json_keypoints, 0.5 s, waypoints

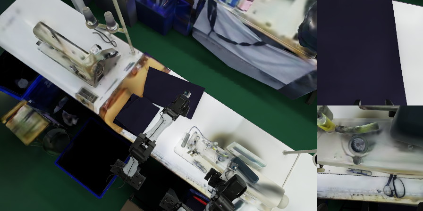R 276 -215 301, 44 3 -90, 4 -100 -2, 95. L 531 112 84, 53 -17 -83, 3 -97 23, 26. Camera 172 77 1389, 21 13 -97, 55 -84 0
{"right": {"points": [222.4, -219.3, 408.4, 273.7, -158.0, 302.1, 277.7, -272.5, 299.8]}, "left": {"points": [467.3, 133.3, 183.4, 531.7, 89.9, 89.0, 530.2, 134.9, 78.6]}}

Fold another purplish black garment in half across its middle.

{"right": {"points": [222.3, -219.2, 408.4, 273.7, -158.0, 302.2, 277.7, -272.5, 299.9]}, "left": {"points": [500.3, 74.2, 167.0, 572.3, 44.3, 72.8, 567.1, 90.8, 65.9]}}
